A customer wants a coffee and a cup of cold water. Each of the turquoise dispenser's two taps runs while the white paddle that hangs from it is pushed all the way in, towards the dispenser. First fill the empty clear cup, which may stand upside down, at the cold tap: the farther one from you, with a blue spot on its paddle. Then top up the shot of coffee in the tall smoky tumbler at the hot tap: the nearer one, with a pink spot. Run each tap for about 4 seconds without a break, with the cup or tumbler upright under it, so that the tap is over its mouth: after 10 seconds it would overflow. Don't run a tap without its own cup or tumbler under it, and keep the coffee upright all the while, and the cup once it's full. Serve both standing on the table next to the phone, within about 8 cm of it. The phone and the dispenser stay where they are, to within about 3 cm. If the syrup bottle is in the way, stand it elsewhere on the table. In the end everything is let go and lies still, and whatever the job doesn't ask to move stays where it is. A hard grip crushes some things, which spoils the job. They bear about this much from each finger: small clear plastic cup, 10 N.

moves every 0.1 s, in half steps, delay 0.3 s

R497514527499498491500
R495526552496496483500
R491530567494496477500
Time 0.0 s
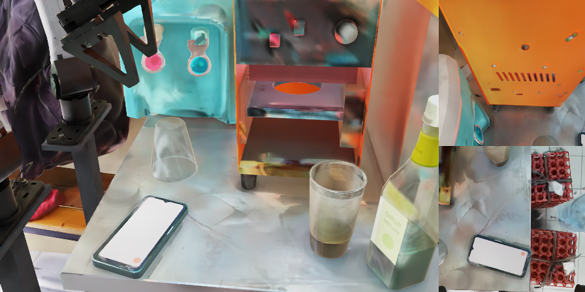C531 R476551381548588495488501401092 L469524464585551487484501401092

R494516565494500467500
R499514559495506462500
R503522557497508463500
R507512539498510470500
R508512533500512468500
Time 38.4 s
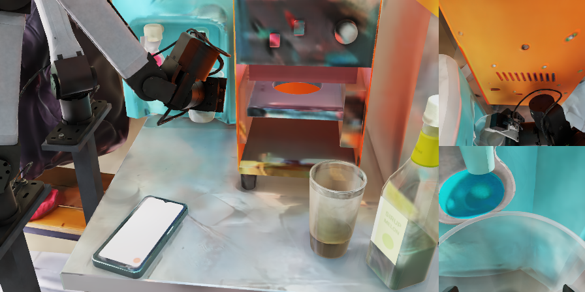C531 R491603481519537591597503478075 L469524464585551487484501401092

R502478510505496494500
R495478482505496494500
R489478452505496494500
R488478448505496494500
R478466430505496494500
R468458422502494496500
R462462424501492497500
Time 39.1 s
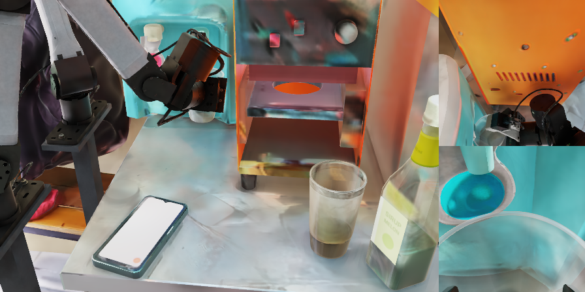C531 R492602478520536591597503477075 L469524464585551487484501401092

R455476417498498501500
R450498406496504508500
R442508399496508512500
R451510422495506511500
R455512421497506509500
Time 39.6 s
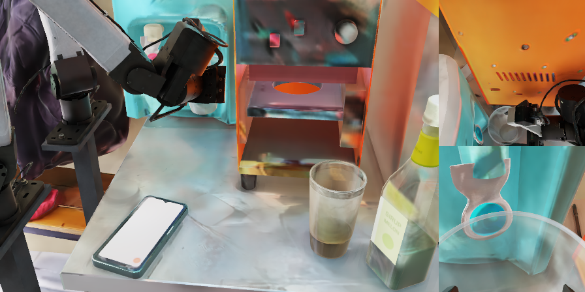C531 R490592465523532592597497477075 L469524464585551487484501401092

R455518417497508509500
R455520400498510511500
R456518423500508510500
R457518428500504510500
R455522424501506512500
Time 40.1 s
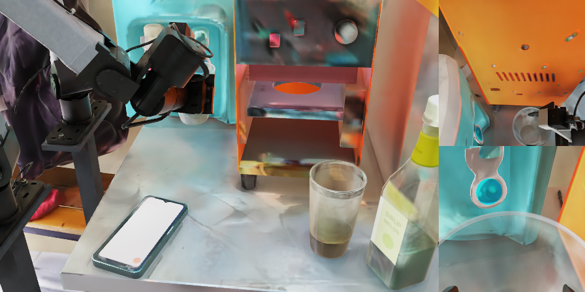C531 R487590449531533589595496468075 L469524464585551487484501401092

R457522406501510512500
R458514429502506510500
R463512436504508509500
R473504433505512507500
R482500415505520504500
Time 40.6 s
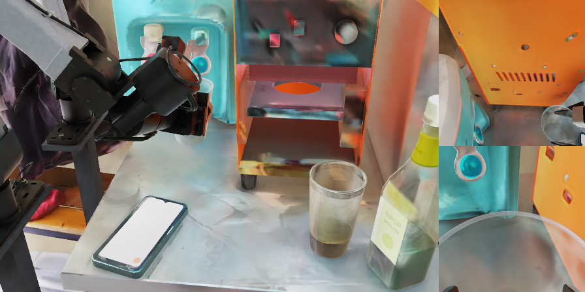C531 R486592432539535585591498459075 L469524464585551487484501401092

R483498437505516504500
R490506444506512505500
R499514442507512507500
R512520426507516507500
R503520442507514507500
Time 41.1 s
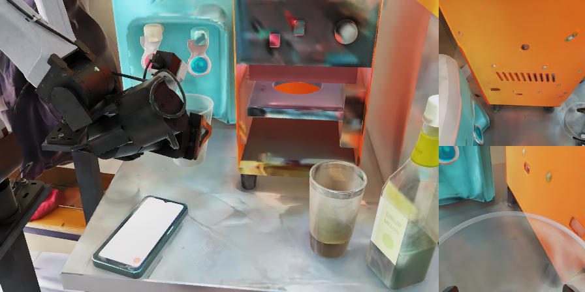C531 R487592419549535580586496450075 L469524464585551487484501401092

R509524453509506506500
R518530456509502506500
R528536449509502506500
R509526464509502506500
R499526474509500506500
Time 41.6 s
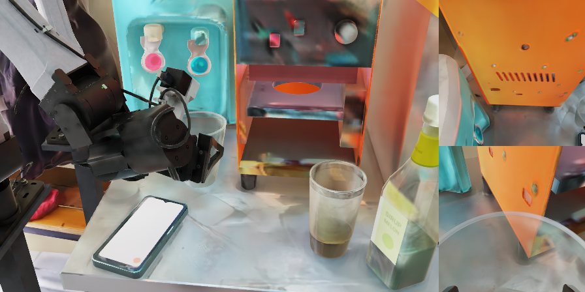C531 R494596407555536576582496443075 L469524464585551487484501401092

R496526481511500505500
R498534477512500506500
R493528483512500506500
R488524489509500503500
R482520495509500503500
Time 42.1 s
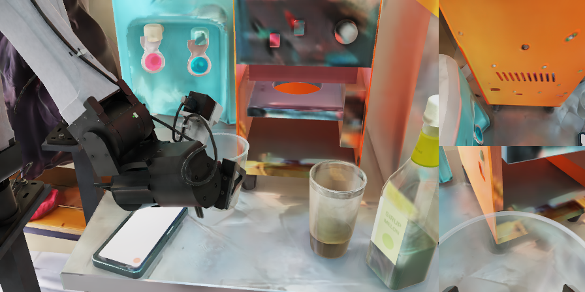C531 R500602400555536575582496442075 L469524464585551487484501401092

R481520496509500503500
R479522498511502505500
R479524498511502505500
R476524497511502505500
R474528498512502506500
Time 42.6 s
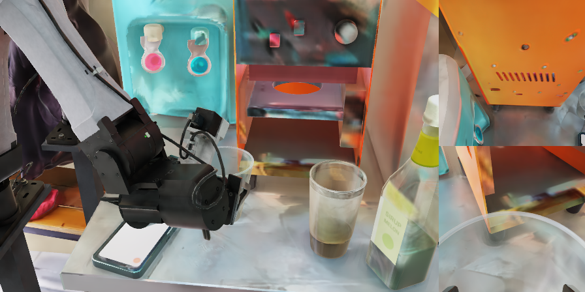C531 R501606399554536576582497443075 L469524464585551487484501401092

R471522501512502506500
R471516501512502506500
R470514502512502506500
R468514503513502508500
R468514503511502509500
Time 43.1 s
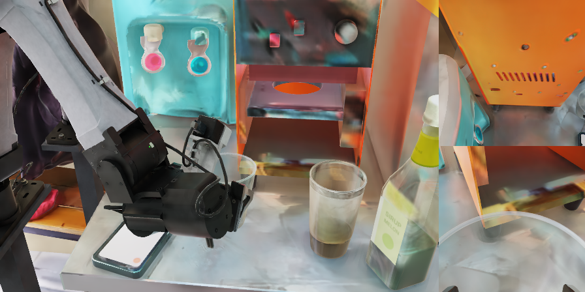C531 R502608399555536576582495443075 L469524464585551487484501401092

R468514503511502509500
R473510504510502508500
R480506506509500506500
R487504506506500505500
R493502505503500505500
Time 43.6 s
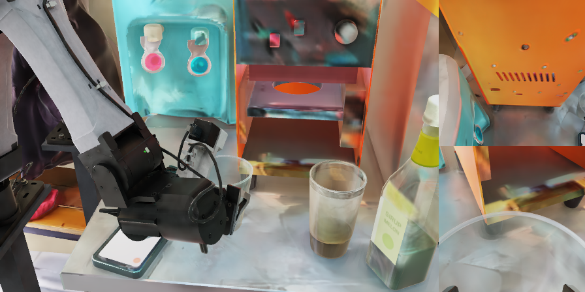C531 R500609398556535576581496442075 L469524464585551487484501401092

R497502502
hold
hold
hold
hold
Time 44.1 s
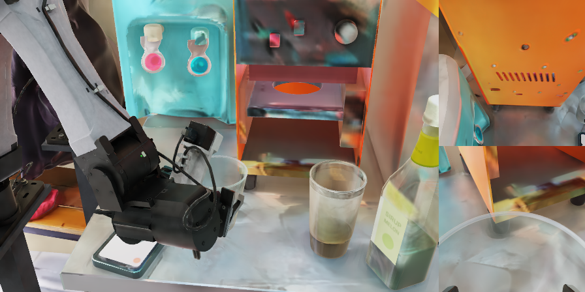C531 R499610399555534577582499442075 L469524464585551487484501401092

R500500500500500500517
R500500500500500500517
R500500500500500500510
hold
hold
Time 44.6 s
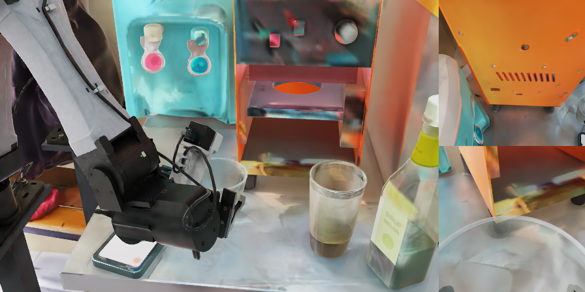C531 R499610399555534577582500442091 L469524464585551487484501401092

hold
R493498490
R486498480
R482496474
R485492471
R488486472498496497500
R486484473498496494500
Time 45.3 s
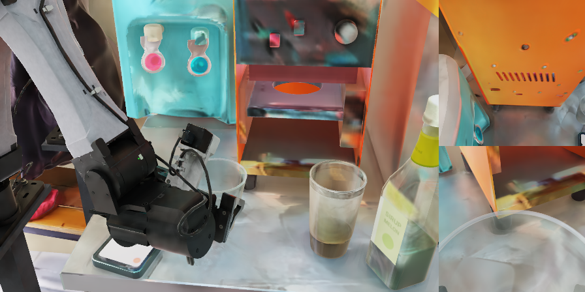C531 R496611397555534576581502441091 L469524464585551487484501401092

R485482474499496496500
R481480476
R480470470499498496500
R474460467498500497500
R474458467499514498500
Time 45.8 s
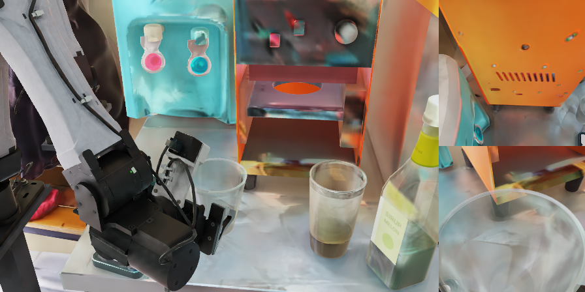C531 R493609391555535576581502441091 L469524464585551487484501401092

R475458471497524499500
R481456479494536499500
R491456477493544497500
R507460468491550497500
R519464457491554497500
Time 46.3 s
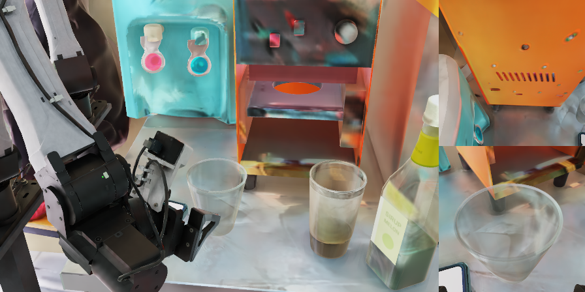C531 R487605386562534570574504433091 L469524464585551487484501401092

R536456451489554498500
R549446444491552497500
R573438444489544495500
R591436452490536492500
R595438458490532492500
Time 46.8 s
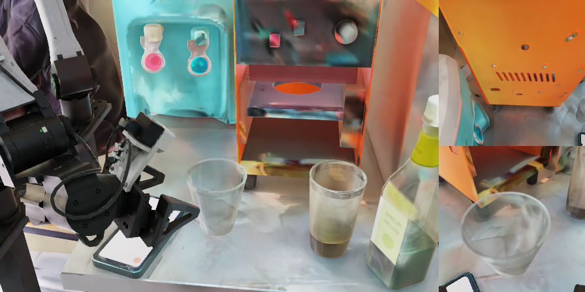C531 R485599384579536550551506414091 L469524464585551487484501401092

R606436456488526489500
R615440455486522487500
R619446457486516487500
R591452463486514487500
R592458471485514486500
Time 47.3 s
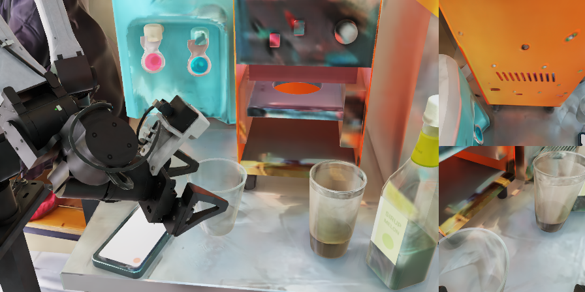C531 R499594381583538540540508409091 L469524464585551487484501401092

R593466477485512486500
R601472481485510486500
R593468477486510483500
R579466477485512481500
R570466478485510481500
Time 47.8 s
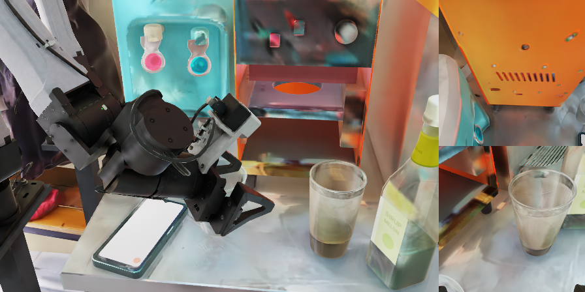C531 R513595381583540539539509408091 L469524464585551487484501401092

R563468483485510481500
R559468483485510481500
R554466482486510480500
R554464482486508480500
R554462480486508480500
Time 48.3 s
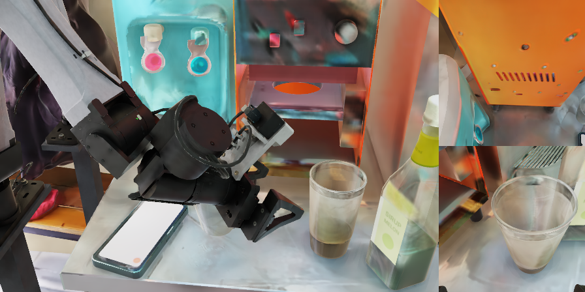C531 R520598381583541538538509408091 L469524464585551487484501401092

R554462482486508480500
R552462484486508480500
R545460484486508480500
R541456482486508480500
R538454481486508480500
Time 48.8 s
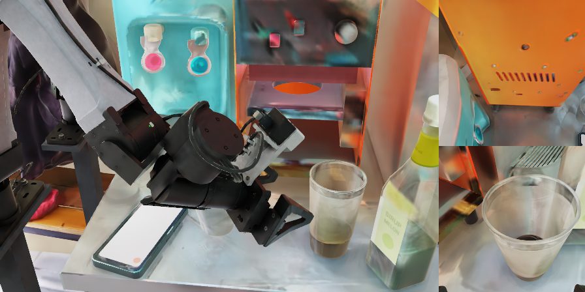C531 R524600382583541538538509408091 L469524464585551487484501401092

R538454481487508482500
R536454482487508482500
R536454482487508482500
R530462484489506484500
R521472488491504487500
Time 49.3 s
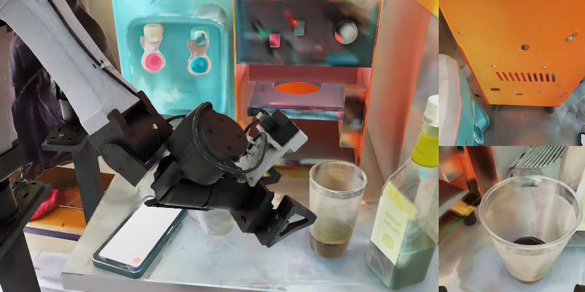C531 R525600381584541537537508407091 L469524464585551487484501401092

R512484492494504492500
R505492497
hold
hold
hold
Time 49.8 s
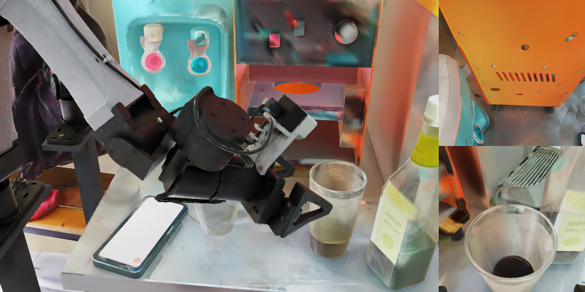C531 R529595379587536532535500406091 L469524464585551487484501401092

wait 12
R517512507501494502500
R532522512501488502500
R532522512500488500500
R532522514500490500500
R527516515499490498500
R534510513498490497500
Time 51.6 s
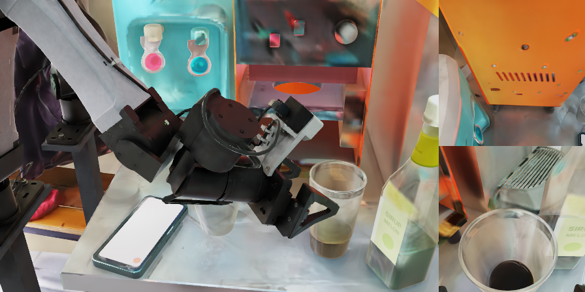C531 R532597380586537534536501407091 L469524464585551487484501401092

R531510510498492497500
R522504507498492494500
R519504506498494494500
R519504506498494494500
R522502507498494494500
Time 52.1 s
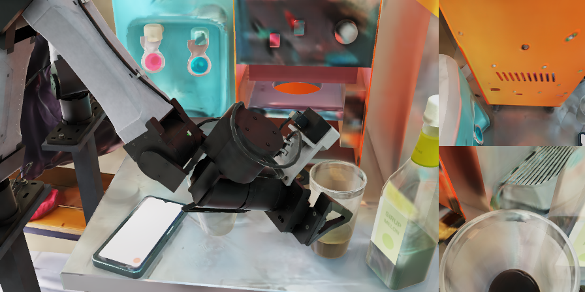C531 R536601382585538537539503408091 L469524464585551487484501401092

R523502506498496494500
R522500504498496494500
R518498502498498494500
R514496500498498494500
R513494498497498495500
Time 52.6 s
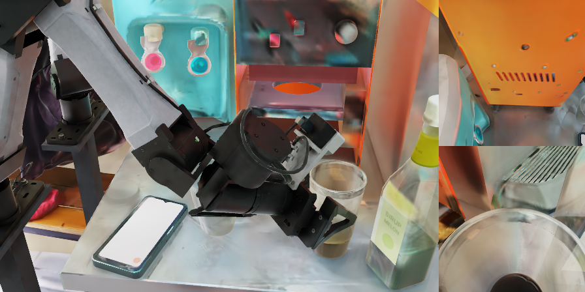C531 R538603384584538538540503409091 L469524464585551487484501401092

R512496496
R512496496
R510498498
R507500500
R504500499
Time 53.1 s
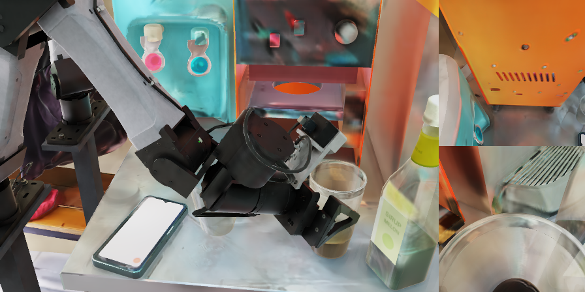C531 R539603384584537538541502409091 L469524464585551487484501401092

hold
R502496499
hold
hold
hold
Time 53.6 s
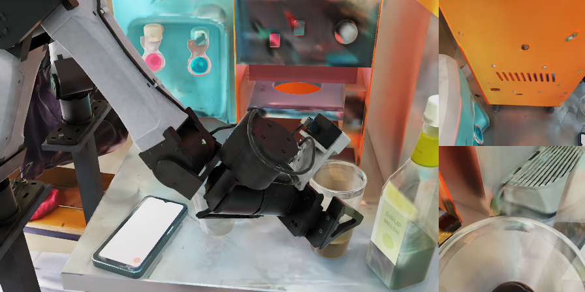C531 R540603384584537539541502409091 L469524464585551487484501401092

R500498500501500497492
R500498500502500499492
R498500501502500499485
R497502502501500502485
R497504502501500502485
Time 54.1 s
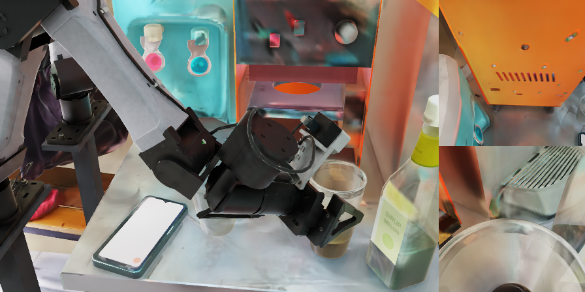C531 R541602383585536538541500409084 L469524464585551487484501401092

R497504502501500502485
R497504502501500502485
R497504502501500502492
R497504502501500502492
R498504501501500502492
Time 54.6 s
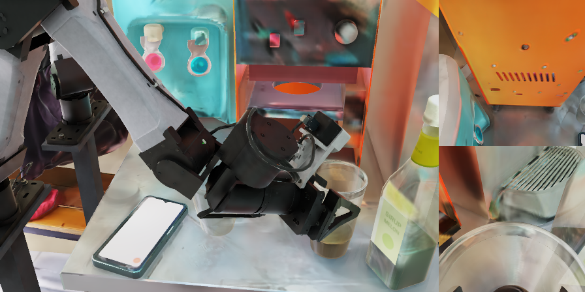C531 R541602383585536538541500409070 L469524464585551487484501401092

R497504502
R497504502
R497504502
R498504501
R498504501
R498504501
R498504501
R498504501
R498504501
R498504501
R498504501
R498504501
R498504501
R498504501
R498504501
hold
hold
R498504501
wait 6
R491470501
R483438504
R458402512501498502490
R432366518500496500490
R417336521496494491490
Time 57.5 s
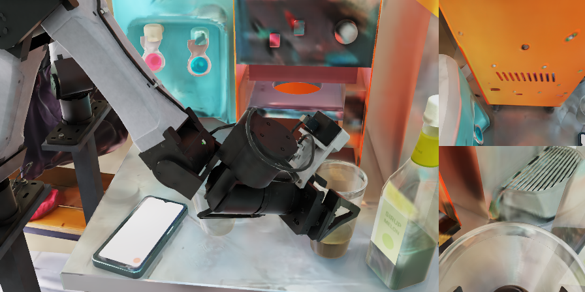C531 R540602384585537539541501409070 L469524464585551487484501401092

R443362513495494486490
R438376512494492487490
R432412511495490493490
R421418516495488493490
R417410521495484489490
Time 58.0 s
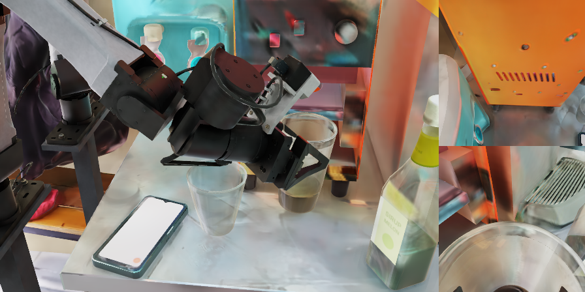C531 R528583390582538543545504411070 L469524464585551487484501401092

R439422518494488487490
R437436522494482487490
R429448527495478489490
R415450535495474489490
R432450528494478487490
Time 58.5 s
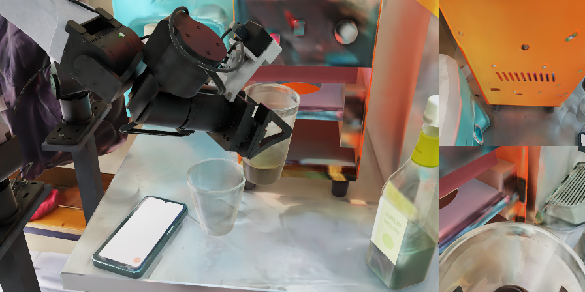C531 R515575394578539549551505414070 L469524464585551487484501401092

R432454535494476485490
R429466542495472486490
R417472548495468486490
R434468538495474486490
R436470544497472485490
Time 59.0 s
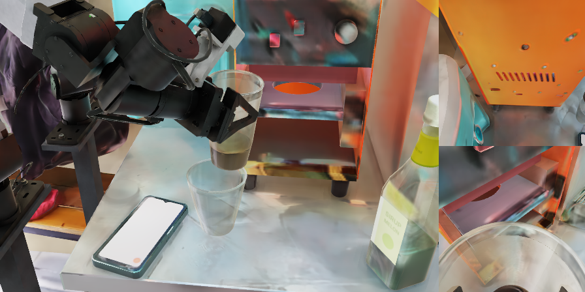C531 R503574400570539560563506422070 L469524464585551487484501401092

R435478554497470485490
R429484569498468487490
R444480556498474487490
R450480564497472485490
R455484568497472485490
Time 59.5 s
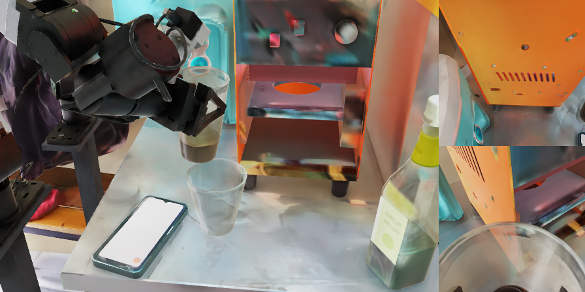C531 R491575409560539570574506433070 L469524464585551487484501401092

R449492581500468486490
R460484562500476486490
R467484557500480486490
R473486563500480483490
R470492577500476483490
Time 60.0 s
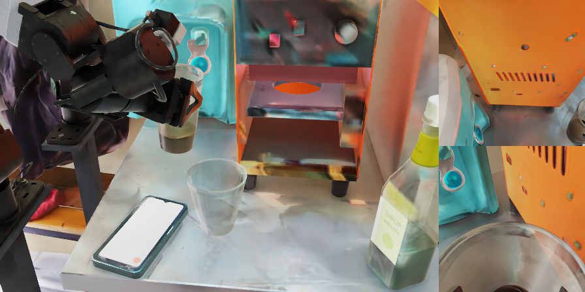C531 R482579423546539580585507448070 L469524464585551487484501401092

R483486556500484483490
R491484550500488483490
R494486555499490481490
R489492568499486481490
R496486551500492483490
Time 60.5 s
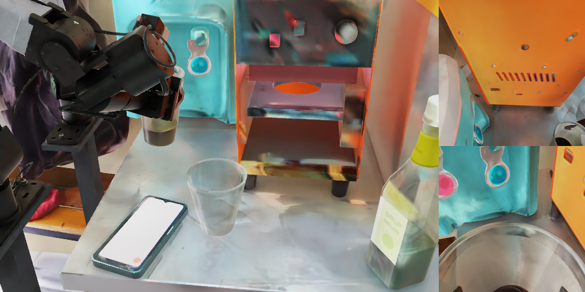C531 R475583436533538586592508461070 L469524464585551487484501401092

R504484548499496481490
R506486554501498480490
R500492570501494480490
R508486550502498482490
R518484551504502481490
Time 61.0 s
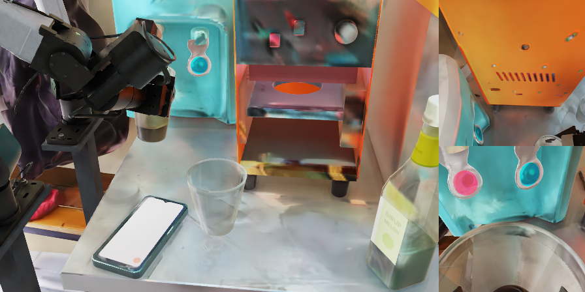C531 R469589450522539589596508473070 L469524464585551487484501401092

R520488554504504481490
R513494564505500482490
R515488557505502482490
R529478546506508481490
R535472539508510480490
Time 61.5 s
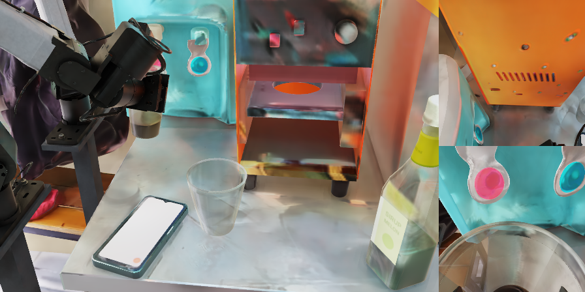C531 R463594463514540591598508482070 L469524464585551487484501401092

R534472535508508480490
R532472529506508481490
R530470526506508481490
R530468523509508482490
R530468523509508482490
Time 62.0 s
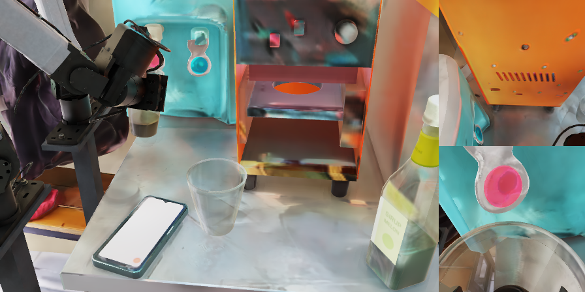C531 R463598470513541590598508483070 L469524464585551487484501401092

R529468521509508482490
R528468522507506483490
R526466516507506483490
R528464512509508484490
R530458508510508483490
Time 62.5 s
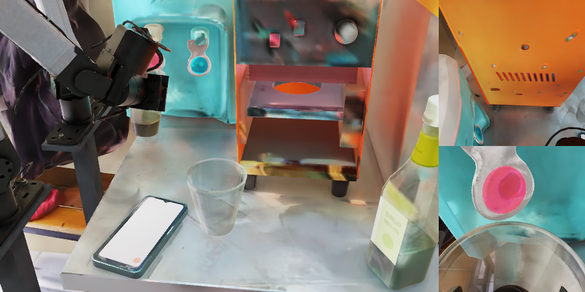C531 R463599474513541590598507483070 L469524464585551487484501401092

R530458508510508483490
R527462508507506483490
R526462506507506483490
R523466506507506485490
R519468506506504488490
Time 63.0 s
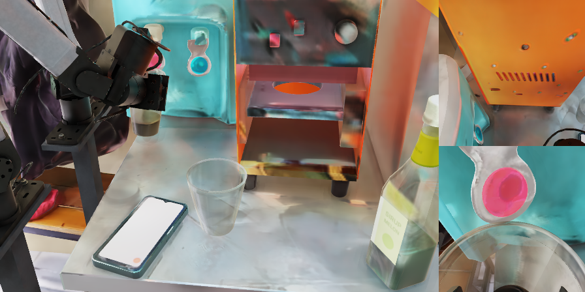C531 R463599474514540591598506482070 L469524464585551487484501401092

R515472504506502491490
R511476505504502492490
R508478504503500493490
R506484501
R501492502
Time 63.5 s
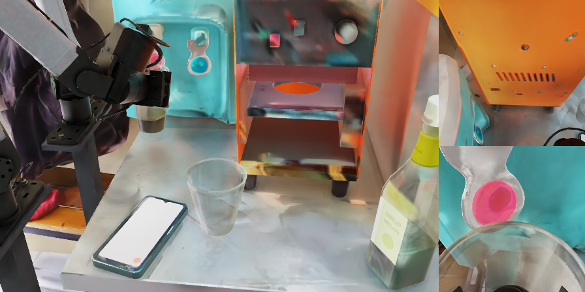C531 R466597475518538591598502480070 L469524464585551487484501401092

hold
R497506499
R497506499
R496506498
R496506498
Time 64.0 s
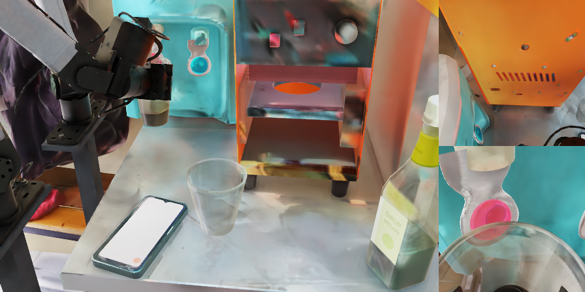C531 R467594475519536591598500480070 L469524464585551487484501401092

R497506499
R497506499
R499504498
R499504498
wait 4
R503512518
